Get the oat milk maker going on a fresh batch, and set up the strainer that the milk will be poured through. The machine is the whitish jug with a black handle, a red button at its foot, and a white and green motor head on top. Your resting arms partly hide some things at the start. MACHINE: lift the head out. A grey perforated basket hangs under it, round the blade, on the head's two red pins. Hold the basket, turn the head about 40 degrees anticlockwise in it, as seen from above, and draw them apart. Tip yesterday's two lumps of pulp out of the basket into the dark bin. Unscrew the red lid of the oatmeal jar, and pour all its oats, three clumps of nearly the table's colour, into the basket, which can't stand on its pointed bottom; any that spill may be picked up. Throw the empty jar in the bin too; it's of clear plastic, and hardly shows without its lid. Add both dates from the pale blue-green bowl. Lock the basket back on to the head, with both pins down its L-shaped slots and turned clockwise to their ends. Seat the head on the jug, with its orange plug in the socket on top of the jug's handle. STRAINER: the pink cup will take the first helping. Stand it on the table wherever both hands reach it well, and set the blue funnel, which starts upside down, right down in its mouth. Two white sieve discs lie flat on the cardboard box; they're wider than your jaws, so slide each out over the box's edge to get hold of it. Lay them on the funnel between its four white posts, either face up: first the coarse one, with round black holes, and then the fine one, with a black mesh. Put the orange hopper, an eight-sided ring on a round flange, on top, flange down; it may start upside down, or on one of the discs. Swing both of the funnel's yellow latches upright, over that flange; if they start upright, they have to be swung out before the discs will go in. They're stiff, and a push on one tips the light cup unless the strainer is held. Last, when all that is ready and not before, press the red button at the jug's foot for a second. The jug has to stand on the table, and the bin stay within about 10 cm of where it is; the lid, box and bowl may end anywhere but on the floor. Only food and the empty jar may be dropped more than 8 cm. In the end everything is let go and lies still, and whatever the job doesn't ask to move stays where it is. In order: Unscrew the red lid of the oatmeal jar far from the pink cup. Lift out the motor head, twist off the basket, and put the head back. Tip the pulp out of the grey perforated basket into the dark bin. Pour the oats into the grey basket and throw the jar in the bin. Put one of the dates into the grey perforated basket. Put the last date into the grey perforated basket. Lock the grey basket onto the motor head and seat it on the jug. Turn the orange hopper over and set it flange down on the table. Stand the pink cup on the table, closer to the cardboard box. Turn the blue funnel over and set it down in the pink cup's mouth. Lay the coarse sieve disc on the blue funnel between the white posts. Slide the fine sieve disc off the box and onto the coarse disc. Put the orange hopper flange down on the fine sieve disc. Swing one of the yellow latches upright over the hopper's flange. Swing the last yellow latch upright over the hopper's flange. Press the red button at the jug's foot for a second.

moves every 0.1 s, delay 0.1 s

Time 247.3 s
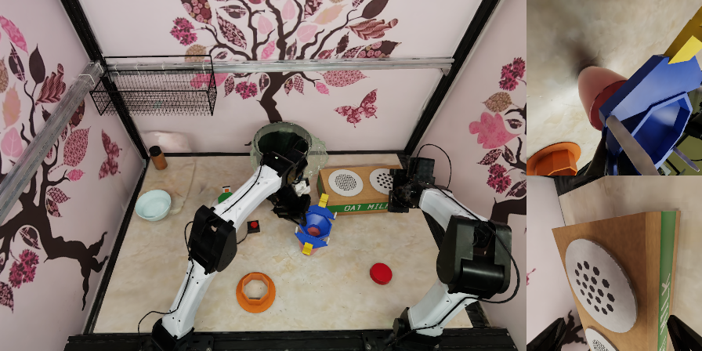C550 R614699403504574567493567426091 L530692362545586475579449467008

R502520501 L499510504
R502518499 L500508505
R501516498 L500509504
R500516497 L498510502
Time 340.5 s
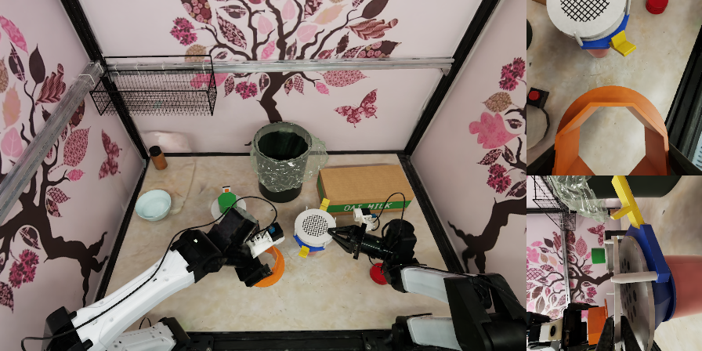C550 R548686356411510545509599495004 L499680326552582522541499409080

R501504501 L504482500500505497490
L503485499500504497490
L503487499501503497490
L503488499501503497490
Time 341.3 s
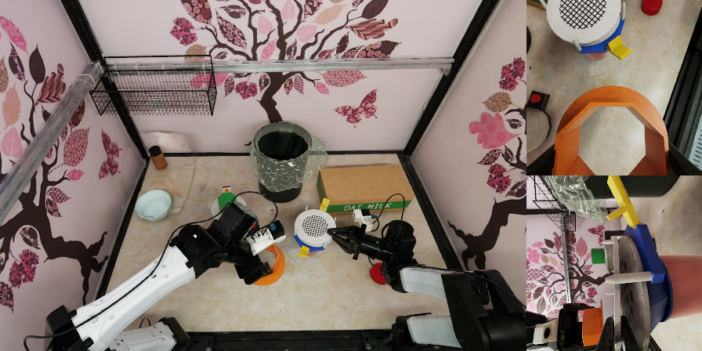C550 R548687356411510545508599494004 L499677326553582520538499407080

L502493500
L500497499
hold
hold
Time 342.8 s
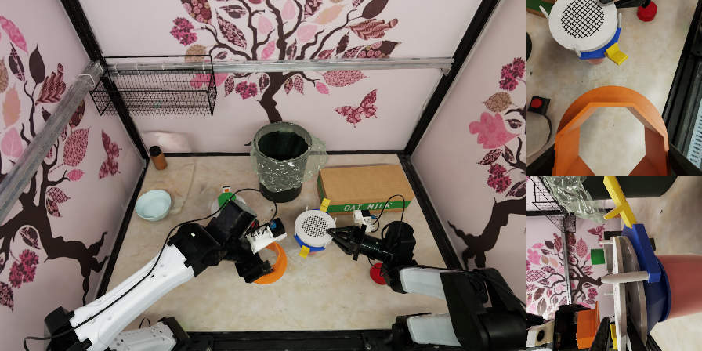C550 R548687356411510545507599493011 L500675326555581520536498407080

R503498498
R506499497
R512500494 L508496507501500499490
R517502491 L515493514
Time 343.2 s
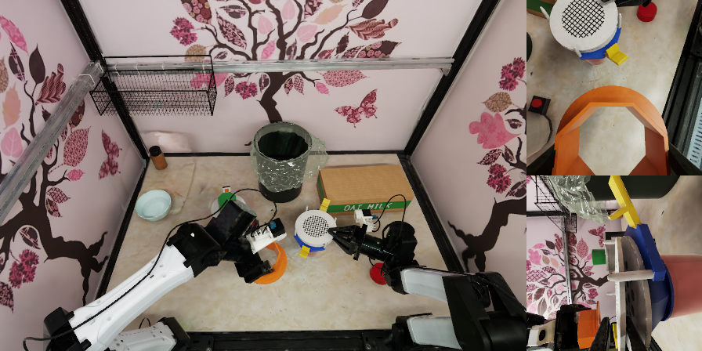C550 R549686356412509546507600494011 L500675326555581520536498407080

R517504487 L526488523502500498490
R514505485499496500500 L533488528503499498490
R511507484499495500500 L535489529504500498490
R510507487499494499500 L535489530504499498490
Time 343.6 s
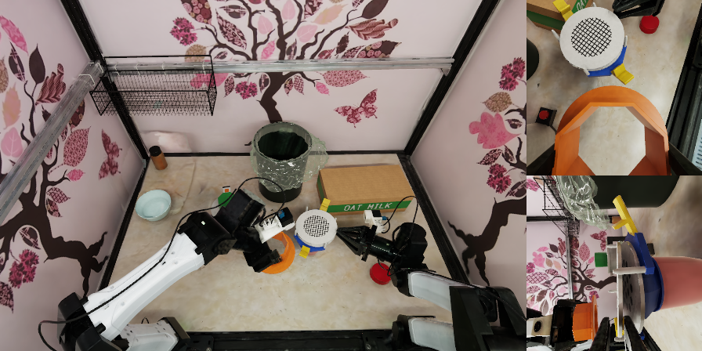C550 R555685355413509549507600495011 L506671332556580521536500407080

R510507489500494499500 L537490531505499497490
R509505492501494498500 L536491531505499498490
R508502499504493497500 L537495531505499498490
R507498505507491495500 L538497532505498498490
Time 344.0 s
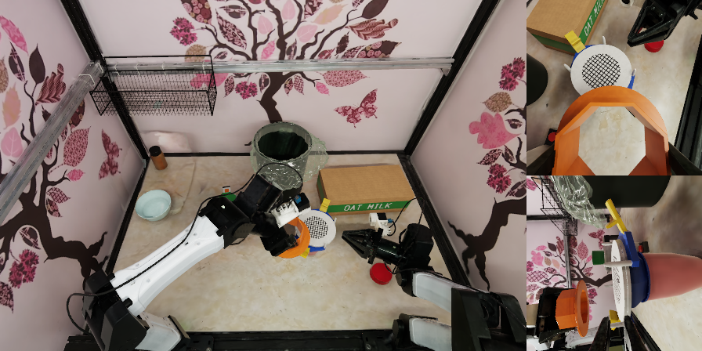C550 R559687353413510548509599494011 L517667341558578524535502407080

R507496508508491495500 L537500530504498498490
R507499514509490493500 L538505530504498498490
R506501519510488492500 L539508531505498498490
R504503515509489493500 L531508524504499499490
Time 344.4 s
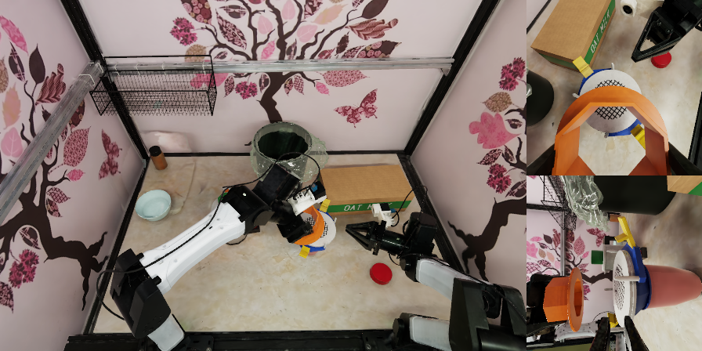C550 R562684358411512544516599504011 L527667350559576527536505407080

R502504517511488492500 L527512521504499499490
R501506517512487491500 L524515519504499499490
R499507524514485489500 L521516516504499499490
R497508524515484488500 L518517513503499499490
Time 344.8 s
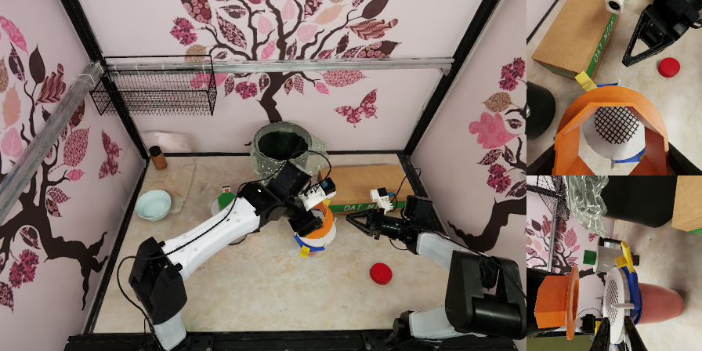C550 R563683367409518537526595519011 L534670355560575529536507407080

R493513518515483488500 L513511509
R491518514513482488500 L509508506
R491521512512482487500 L507509504
R492520509511484488500 L506510503
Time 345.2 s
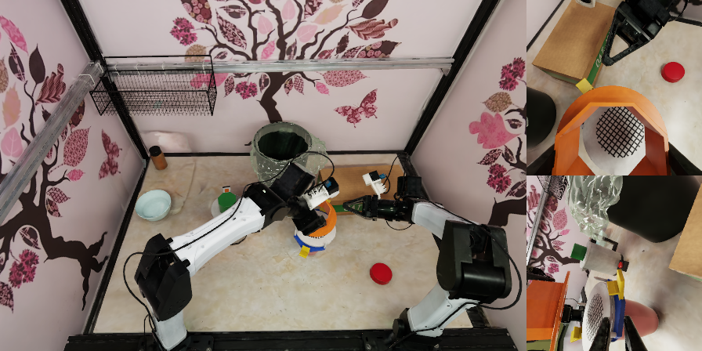C550 R561685376407525527534585540011 L537671357561573530536508407080

R494517503507487491500 L506511503
R494516499505488492500 L505511503
R495515500504489493500 L504511502
R495514501503490494500 L502508502
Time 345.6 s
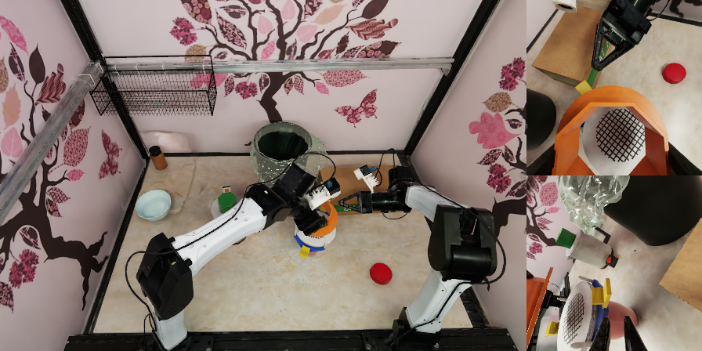C550 R559688379407533519538575554011 L538673358561573531536509407080

R496513500502491495500 L500505501
R497512499500493497500 L500503500
R497512499499493497500 L499503499
R496512500499493497500 L499503499
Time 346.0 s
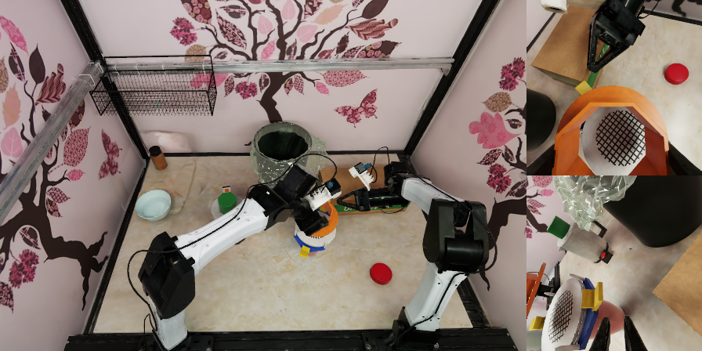C550 R558690381409538514538568562011 L538674358561573531537509407080

R496511500499493497500 L499502499
R496510498498495499500
R497509495496497500500
R498508494495498501500
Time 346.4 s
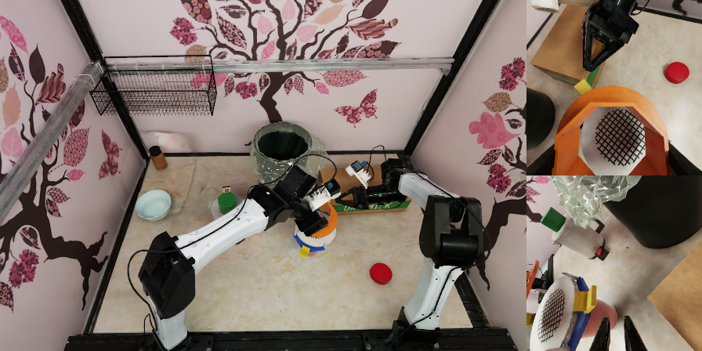C550 R557691382410542511538564567011 L538674358560574531537509407080

R498508495495499502500
R498507495495499502500
R498507495494499502500
R498506495495499502500
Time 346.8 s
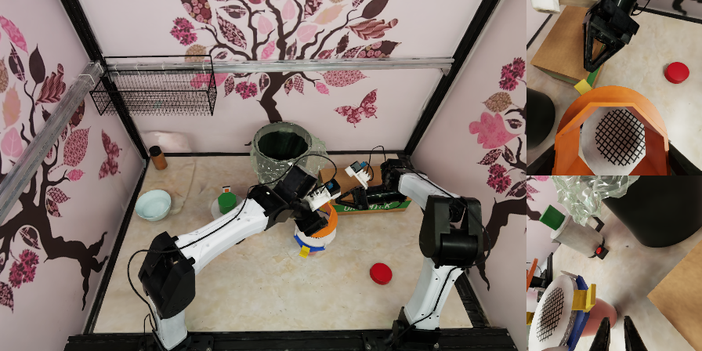C550 R557691382410542511538564567011 L538674358560574531537509407080

R498504497496499502500
R498499499
R498496500
R499496501
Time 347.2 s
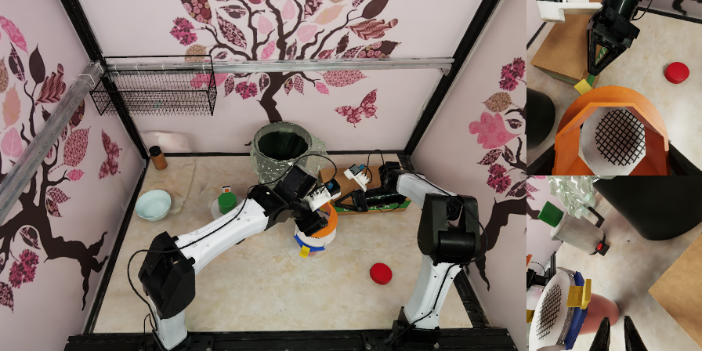C550 R557694381410542508537567564011 L538674358560574531537509407080

R499497500
R499497500
R500498500
hold
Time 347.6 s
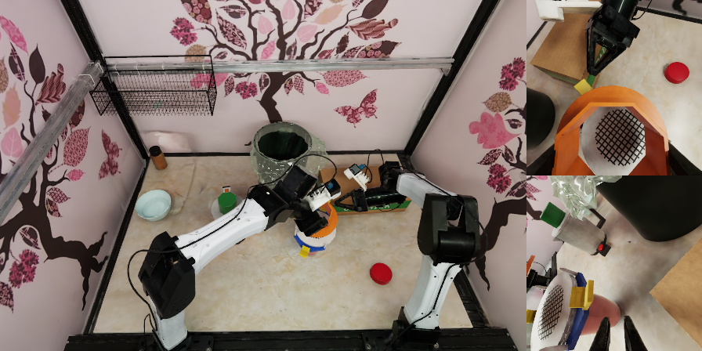C550 R557693381409541508536567565011 L538674358560574531537509407080

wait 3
L501502500
L502504499
L504507499499500501490
L505511499499500502490
L505514500
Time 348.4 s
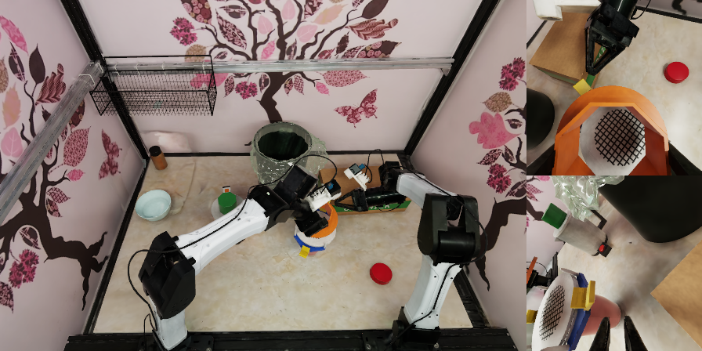C550 R557693381409541508536567565011 L538675358560574531536509407080

L503514501
L501511500
L500509499
L500505498
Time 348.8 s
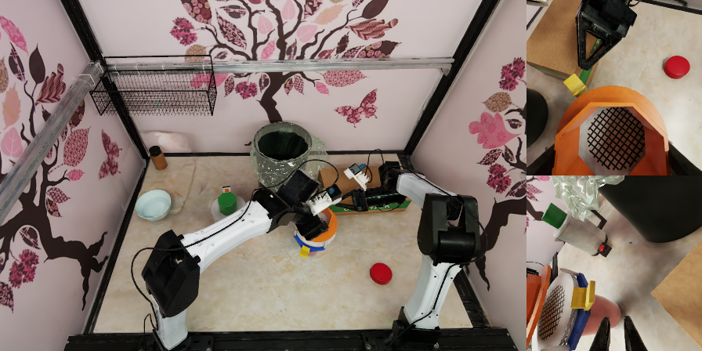C550 R557693381409541508536567565011 L539679357558576529536508407080

L499501496
L498497497
L497494497502499498490
L498489498502499497490
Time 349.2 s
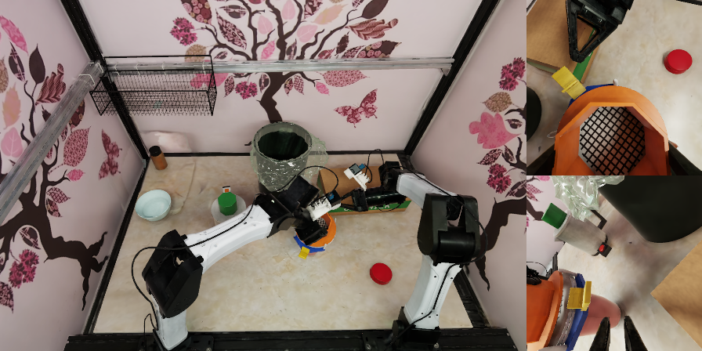C550 R557693381409541508536567565011 L539684355558577528535507407080

L497489498502499498490
L497490498502499498490
L497492498502499498490
L497494498
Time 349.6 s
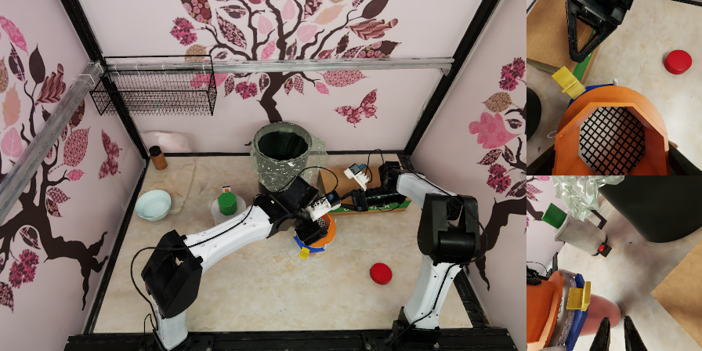C550 R557693381409541508536567565011 L539684355558576528535508407080

L497497498
L498499499499499500490
L498502500496499502490
L499503501493499504490
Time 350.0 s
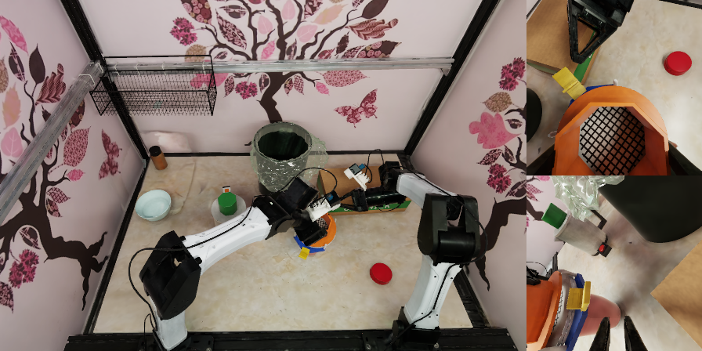C550 R557693381409541508536567565011 L539683355559576529535508407080

L501505502491499505490
L502506501490500504490
L500509501490500503490
L498509500492500503490
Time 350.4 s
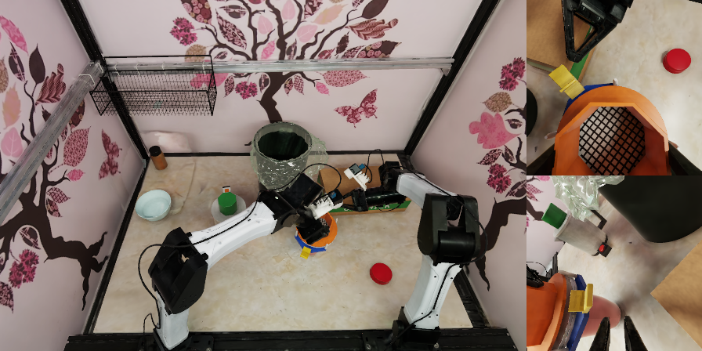C550 R557693381409541508536567565011 L540684356556579524535504406080

L498509500494500502490
L499510500495500502490
L499509501495499502490
L499509501496499502490
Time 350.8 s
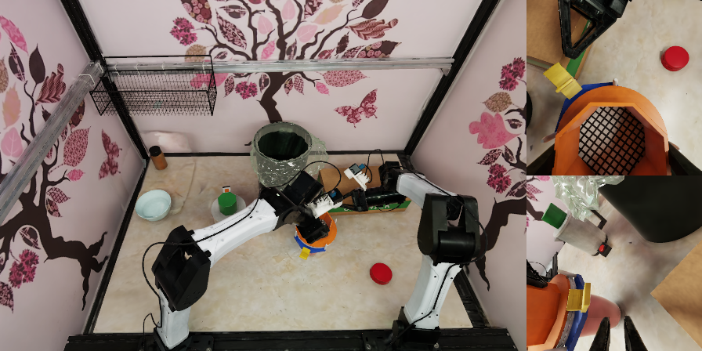C550 R557693381409541508536567565011 L540685356555581522535501406080

L498508500496499502490
L498508500496500501490
L498508500496500501490
L498508500496500501490
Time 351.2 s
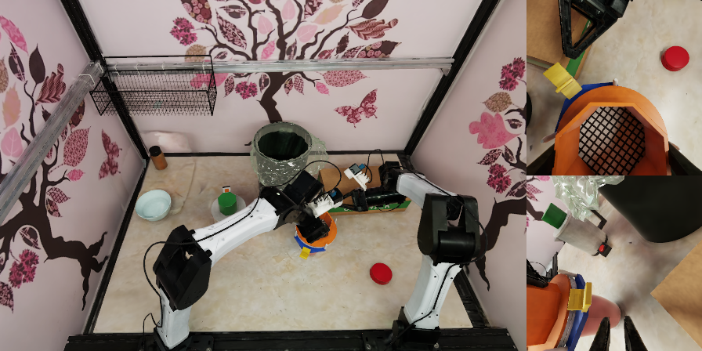C550 R557693381409541508536567565011 L540685356555581521535501406080

L499508499497500502490
L499508498497500502490
L499508498
L499507498
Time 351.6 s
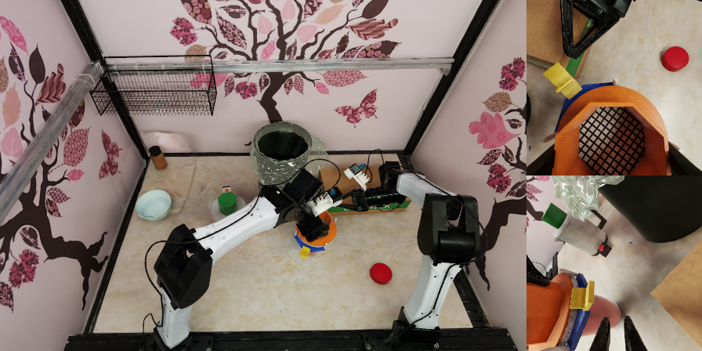C550 R557693381409541508536567565011 L540685357555581520535499406080

L499507498
R495503500500500500489 L499507497
R491507500500500500489 L499507497
R484512500 L498507497
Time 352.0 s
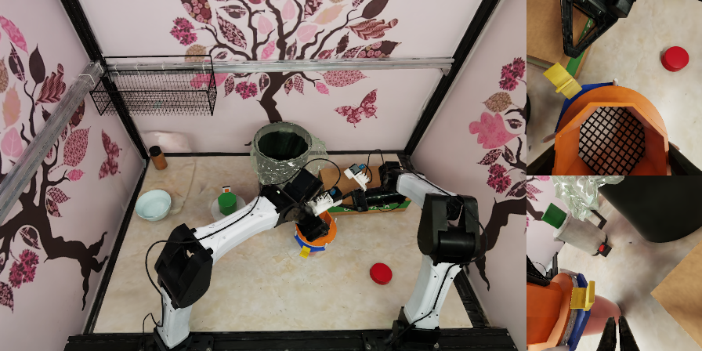C550 R556693381409541508536567565001 L540685357555581520535499406080

R477514500 L498507498
R475511503 L498507497
R475508506 L499507497
R482499509502503499500 L499507497
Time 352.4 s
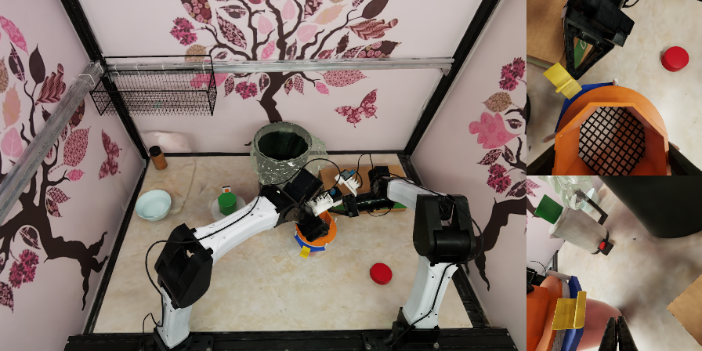C550 R549698379409540505534569564000 L540685357555581520535499406080

R488493509502503499500 L499507497
R495485508502503499500 L498507498
R499480506502503499500 L499507497
R500477504502502498500 L499507497
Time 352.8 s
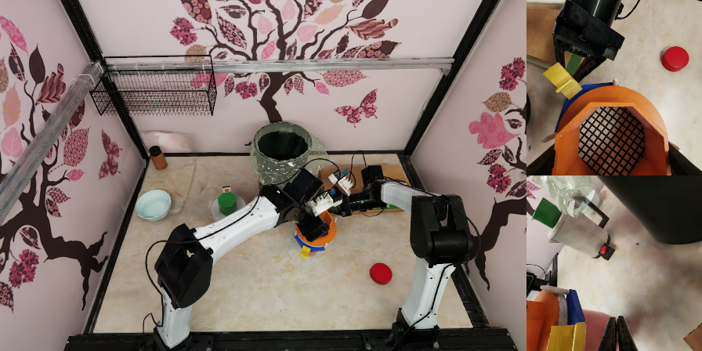C550 R545698380408540506534569564000 L540685357555581520535499406080

R500475504502502498500 L499507497
R499472503 L499507497
R498469503 L498507497
R497471500 L498507497
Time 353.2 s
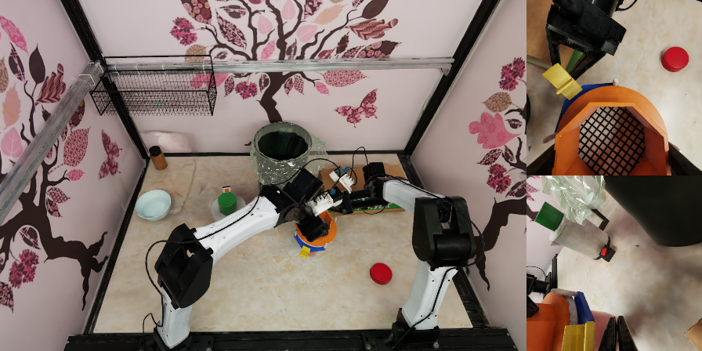C550 R546695380409542507536568563000 L540685357555581520535499407080

R495474497 L498507497
R493480492 L498507497
R490484488 L498507497
R489490484 L498507497
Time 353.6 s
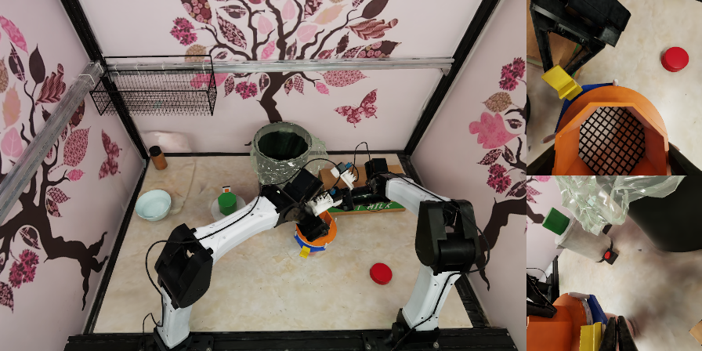C550 R545690380410542509537567564000 L540685357555581520535499407080

R488494483 L498507497
R489495486 L498507497
R488496485497499501500 L498507497
R488498484496498501500 L498507497
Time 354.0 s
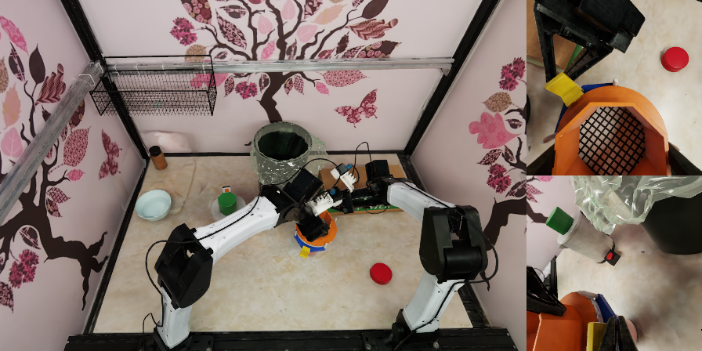C550 R544689378410542511538564567000 L540685357555581520536499407080

R488499483496498501500 L498507497
R488500483495498501500 L498507497
R488501483495499501500 L498507497
R487501481495498501500 L498507497
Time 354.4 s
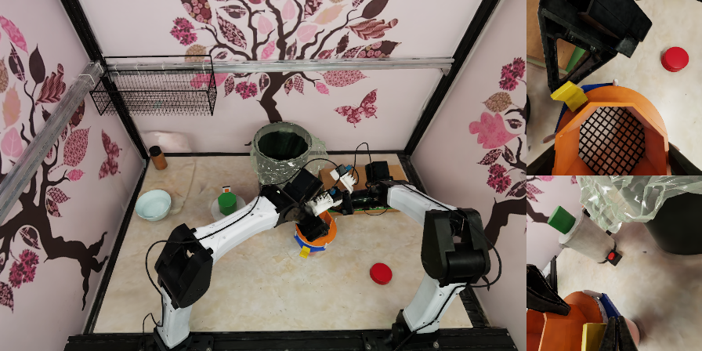C550 R544688376410541512538563567000 L540685357555581520536499407080

R487501481494498501500 L498507497
R487501481493497501500 L498507497
R487501481492497502500 L498507497
R487501481491497502500 L498507497
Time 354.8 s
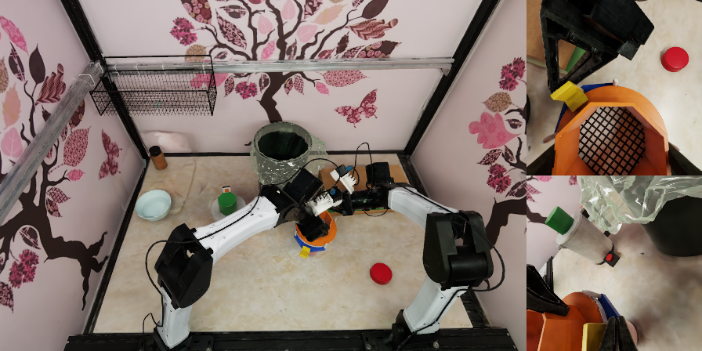C550 R544688376410542515540561568000 L540685357555581520536499407080

R487501481491496502500 L498507497
R487501481491496502500 L498507497
R487501481492496502500 L498507497
R487501481492496502500 L498507497
R490501486491496502500 L498507497
R493501491491496502500 L498507497
R500499498491496502500 L498507497
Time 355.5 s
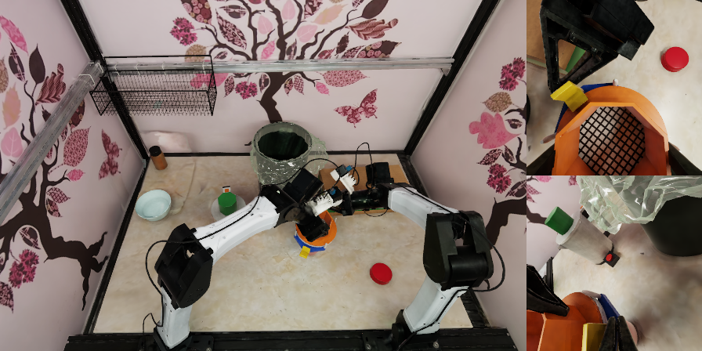C550 R544688376411542515540561568000 L540685357555581520536499407080

R507497505492496503500 L498507497
R517494506494497503500 L498507497
R526490507497498502500 L498507497
R531488498500499500500 L498507497
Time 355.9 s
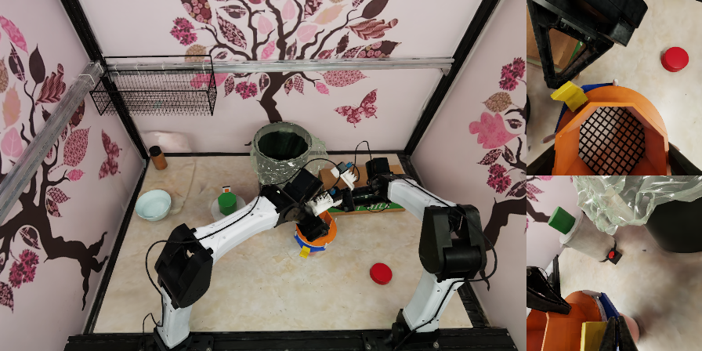C550 R546687378410543510538565565000 L540685357555581520536499407080

R529486489503498498500 L498507497
R523489475506498494500 L498507497
R518486467510498491500 L498507497
R512485458516499487500 L498507497
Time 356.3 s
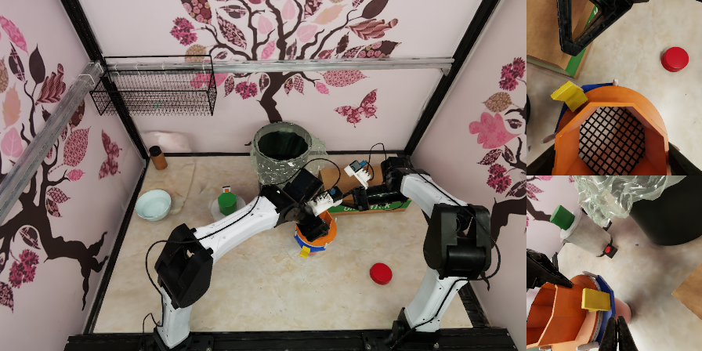C550 R555684376411544511539563567000 L540685357555581520536499407080

R509489454518500483500 L498507497
R507497469514501486500 L498507497
R505501475516501484500 L498507497
R504504475517502483500 L498507497
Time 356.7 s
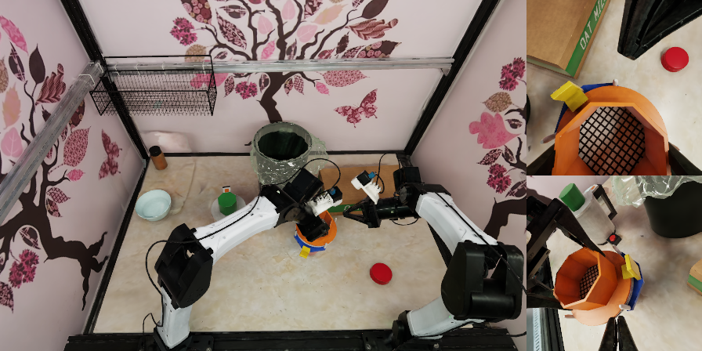C550 R557679360416552518545547576000 L540685357555581520536499407080

R499507466519502480500 L498507497
R497501466522502479500 L498507497
R495501474523503479500 L498507497
R495505479521505480500 L498507497
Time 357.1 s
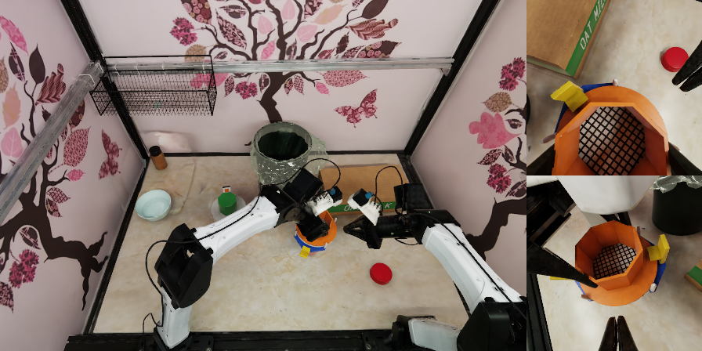C550 R553681345425561527549523584000 L540685357555581520536499407080

R494508484520506480500 L498507497
R494508487521508480500 L498507497
R494507492522509481500 L498507497
R495506496523510482500 L498507497
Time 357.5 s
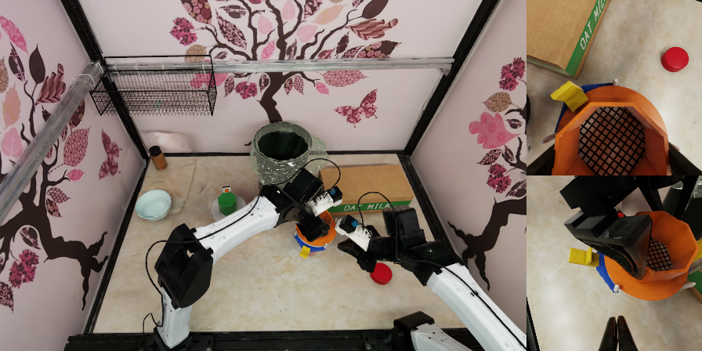C550 R547685333436568536545495589000 L540685357555581520536499407080

R495504501524512483500 L498507497
R495503505525513483500 L498507497
R494501508526513485500 L498507497
R494499511528514486500 L498507497
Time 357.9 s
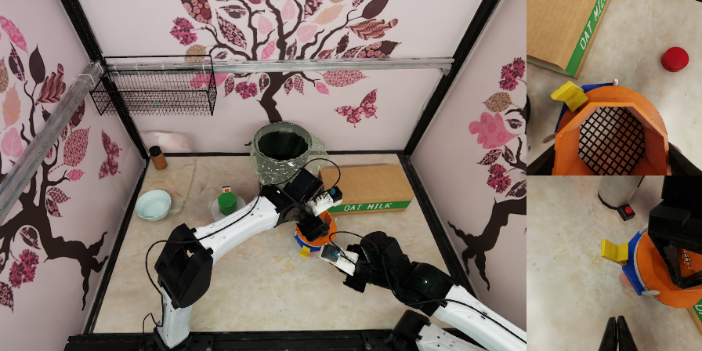C550 R541691324447571547535469588000 L540685357555581520536499407080

R493498513529514488500 L498507497
R490495513530514489500 L498507497
R489496513529514490500 L498507497
R487494512530513491500 L498507497
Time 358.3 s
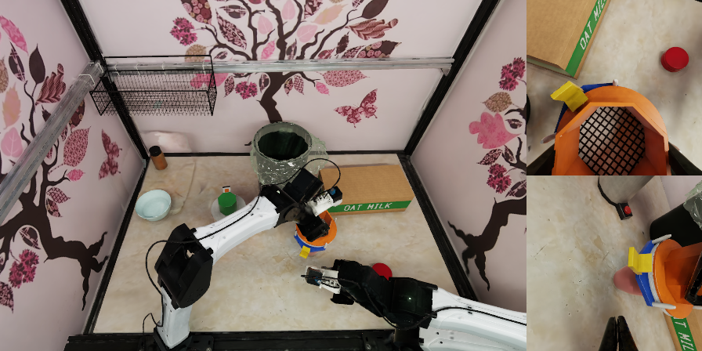C550 R536697321458567562525443578000 L540685357555581520536499407080

R486491511530512493500 L498507497
R487490510529511495500 L498507497
R491485510524511500500 L498507497
R492485510522510501500 L498507497
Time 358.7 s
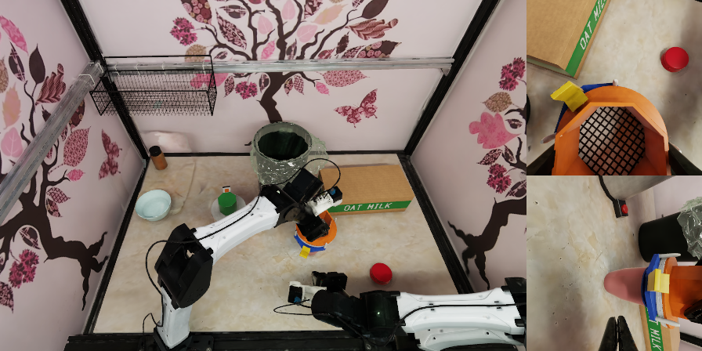C550 R531703321469557576513423563000 L540685357555581520536499407080

R493485508520509501500 L498507497
R492487506518508500500 L498507497
R493487505516507500500 L498507497
R494485506514506502500 L498507497
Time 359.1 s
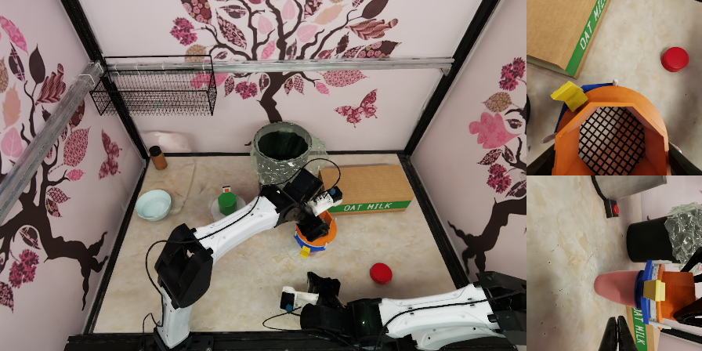C550 R529704321474548584508415552000 L540685357555581520536499407080

R492484505514506503500 L498507497
R490484504514505503500 L498507497
R489486503514505501500 L498507497
R491484504512505503500 L498507497
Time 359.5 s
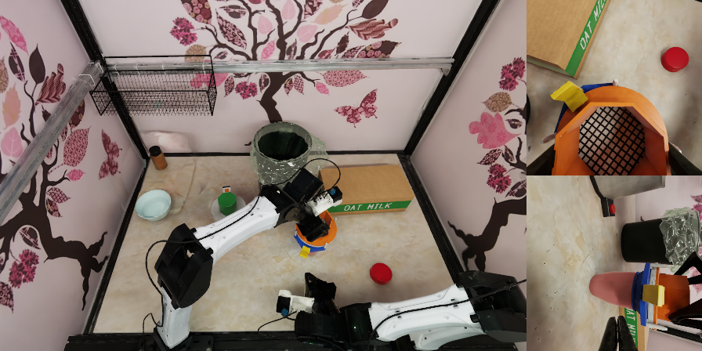C550 R527706321477543588504411545000 L540685357555581520536499407080

R493481505510505505500 L498507497
R496481505508505506500 L498507497
R496482504507505506500 L498507497
R496483504506504506500 L498507497
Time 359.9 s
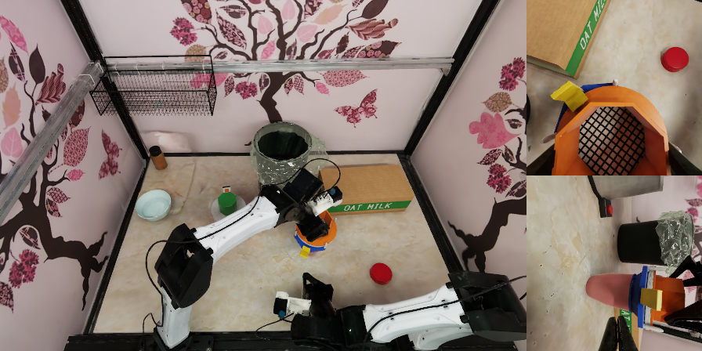C550 R526706322478539589502409541000 L540685357555581520536499407080

R497484504506504506500 L498507497
R498487503505504505500 L498507497
R500491502504503503500 L498507497
R500494501503502502500 L498507497
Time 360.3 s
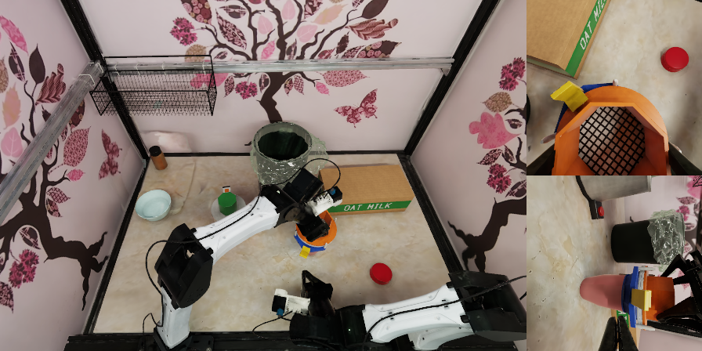C550 R525702323479535591507407537000 L540685357555581520536499407080

R501498501 L498507497
L498507497
R501502500 L498507497
R501503500 L498507497
